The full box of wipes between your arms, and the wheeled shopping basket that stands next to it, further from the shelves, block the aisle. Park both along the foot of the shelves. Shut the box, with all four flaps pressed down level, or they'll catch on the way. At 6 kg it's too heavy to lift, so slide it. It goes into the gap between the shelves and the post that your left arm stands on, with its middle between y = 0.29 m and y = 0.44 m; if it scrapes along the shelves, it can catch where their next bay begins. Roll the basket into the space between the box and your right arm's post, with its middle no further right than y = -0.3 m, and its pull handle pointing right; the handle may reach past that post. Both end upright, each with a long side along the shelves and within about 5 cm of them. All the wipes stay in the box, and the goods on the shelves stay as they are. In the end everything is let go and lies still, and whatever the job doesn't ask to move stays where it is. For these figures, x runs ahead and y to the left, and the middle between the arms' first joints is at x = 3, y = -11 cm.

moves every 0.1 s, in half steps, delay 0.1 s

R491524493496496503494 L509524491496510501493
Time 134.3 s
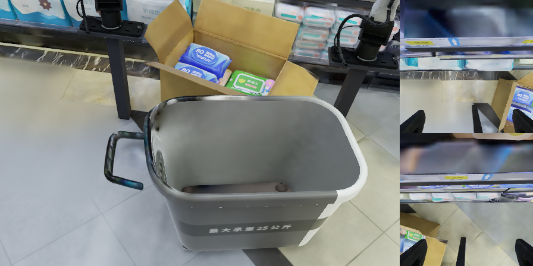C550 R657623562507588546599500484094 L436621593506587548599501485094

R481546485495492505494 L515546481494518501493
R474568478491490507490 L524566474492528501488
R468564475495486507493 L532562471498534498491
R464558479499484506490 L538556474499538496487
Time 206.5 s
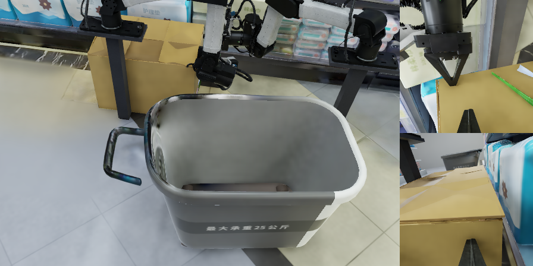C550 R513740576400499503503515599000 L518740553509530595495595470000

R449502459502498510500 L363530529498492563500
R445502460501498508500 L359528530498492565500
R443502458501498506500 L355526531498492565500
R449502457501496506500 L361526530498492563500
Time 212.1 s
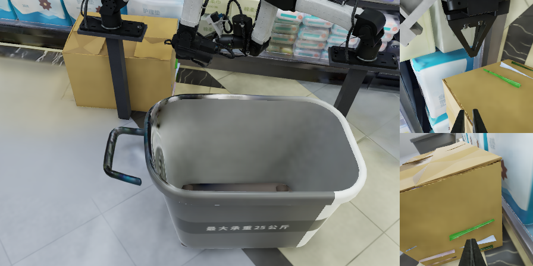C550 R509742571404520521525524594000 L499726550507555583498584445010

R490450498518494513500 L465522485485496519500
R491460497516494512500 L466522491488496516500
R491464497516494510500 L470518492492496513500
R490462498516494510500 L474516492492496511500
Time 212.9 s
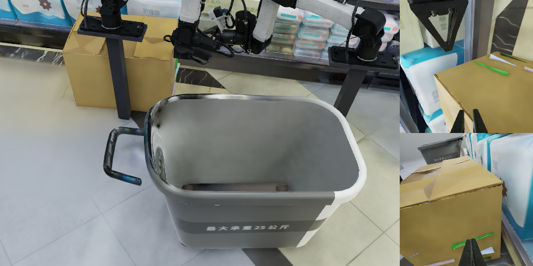C550 R507736572403512520522517596000 L495728548501560580493580440010

R499504496 L498504500
R500504498
R500504498 L504500499
R502504500 L506500499
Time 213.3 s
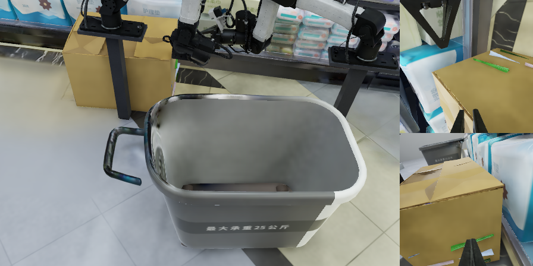C550 R507735571403512520521516596000 L494729548500560580492580440010

R500504500 L506500499
L506500501
hold
hold
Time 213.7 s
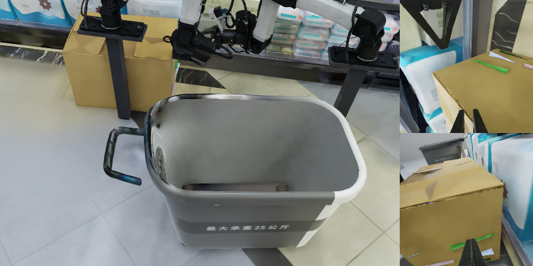C550 R507736571403512520521517596000 L495729548500560580493580440010

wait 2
R519486489497494496514 L503484481488500498505
R535472478497488494507 L504468461475498498505
R550454468497480492505 L507452438461496498509
R554440471501476496500 L507440426453494497507
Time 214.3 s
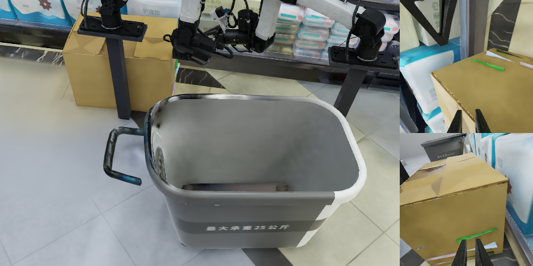C550 R512733567403517515518519596006 L496726544501566575493575434017

R558436469503474495505 L496442424449492500510
R559440463503472495500 L484446424448492504507
R558446455501470494506 L482448422446492506510
R559452452501468492500 L485448417446492506507
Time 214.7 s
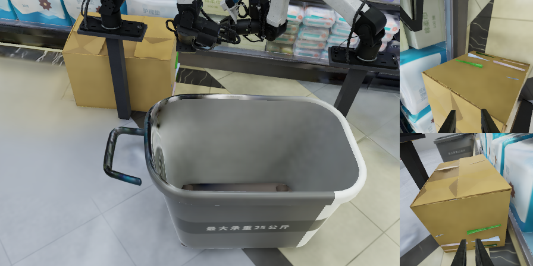C550 R521721564402519504508518598011 L498717533501582558497558418030

R561460452498468488506 L491446414444492505510
R565466449496468486505 L496444412444494503507
R567470447494468485507 L496440412444494503510
R568474443491468483505 L498440409446494502506
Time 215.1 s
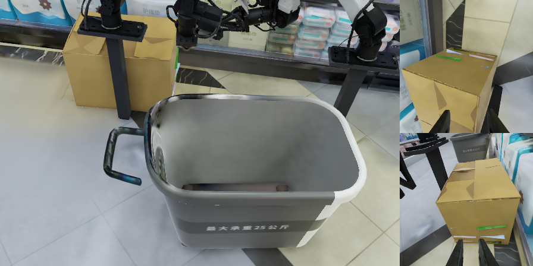C550 R530710558403522492495515599019 L498709523500593536499536407043

R565476437491466483506 L500442407450494502508
R565478433491466483500 L501442405452494501505
R566480427491464483507 L503444402456494501507
R567482421491464483505 L507442402459494498505
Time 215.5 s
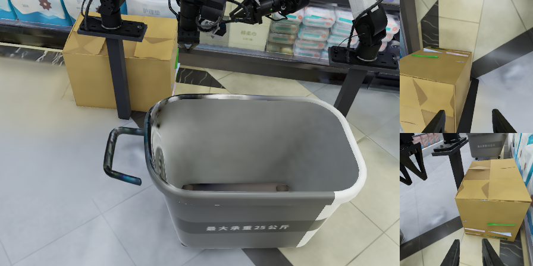C550 R538700552406527479482513597026 L499702511498598518501518402052

R566484417491464483507 L511444401465494497505
R565484411489462483505 L511446401469494499500
R562486405489462483507 L515448403475494498500
R564484401490460485505 L515454403482494499500
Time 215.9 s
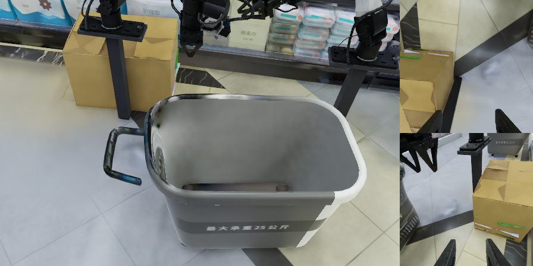C550 R544692544412532466466507594034 L502696497500600506502506400057

R561484397490460485507 L514462405486496502500
R556480394490460487505 L512470409490496504500
R550472395490458489507 L512472411491494505505
R545462396493458491505 L513470413492494503505
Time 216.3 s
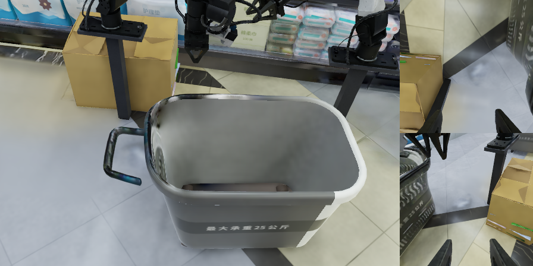C550 R551688533420537454452504587042 L506691483501600504501504400059

R540456395493456493507 L513468413492494503500
R542452394493458491505 L511470413493494505500
R545452396493460491508 L511470413493494505500
R547452398494460489506 L509470416495494505500
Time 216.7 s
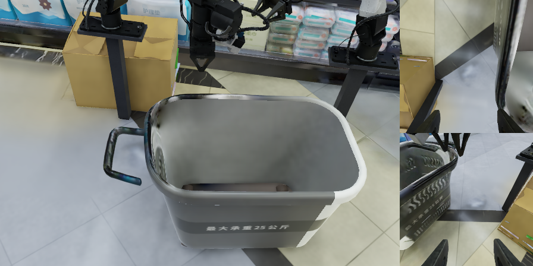C550 R555681520430540441435499576051 L510687469502600503502503400062

R547454402496462486507 L507472418495496505500
R546456406496462486505 L506472424495496507500
R538470431492474485500 L500480449495496507500
R537472438491476483505 L492488475497496507500
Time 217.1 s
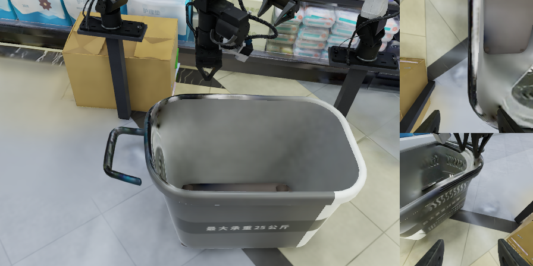C550 R559674508442543431422493562057 L513683457503600502503502400062

R535472442491478483505 L487494492497498507500
R533468440494478485500 L491496493495498507500
R529472451492484485500 L494496489495500505500
R526478460491486483500 L496496488492500503500
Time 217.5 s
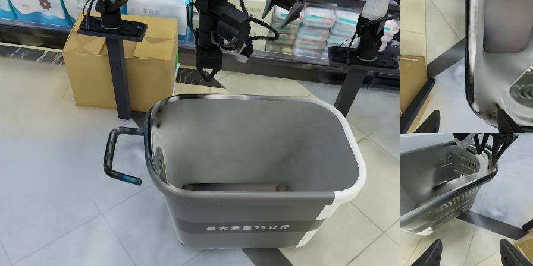C550 R561671501449546427416492554062 L512683458500600503504503400062

R525482464489488481500 L498496488494500501500
R523480464489488483500 L498496490
R523480466489490483500 L501496494
R521480468489492483500 L501496494
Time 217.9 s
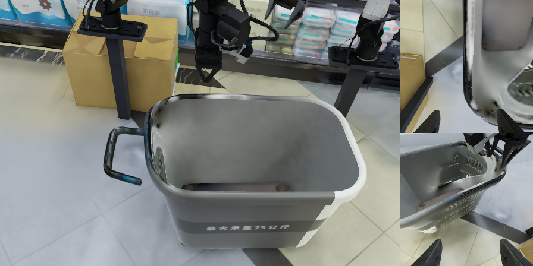C550 R563669498453548426413492549062 L512683457499600502504502400062

R521480468489492483500 L501496496
R521482468489492483500 L503496495
R520482473489492483500 L504496497
R517486477489494483500 L504496497
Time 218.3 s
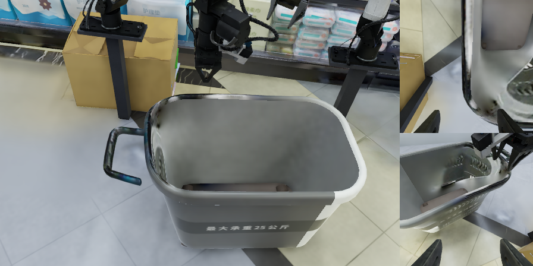C550 R564668496456549424412491546062 L511683456499600501504501400062

R515488481489496483500 L504498497
R516490483489498483500 L504498497
R516490485488498486500 L504498497
R516490485487498484500 L504498497
